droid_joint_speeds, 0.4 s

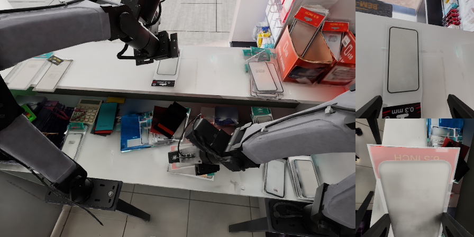R joints 65 99 38 -1 7 -43, 158 -9 228, 29 35 -89, 91 20 37, 70. L joints -26 96 79 -35 0 -31, 403 118 425, 55 -25 -80, -1 -96 29, 91. Camera -71 0 804, 53 10 -84, 12 -99 -5

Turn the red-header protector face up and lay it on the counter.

[-0.02, -0.57, -0.22, 0.04, -0.01, -0.36, 0.30, 0.08, -0.24, -0.31, 0.30, 0.43, -0.22, 0.00]
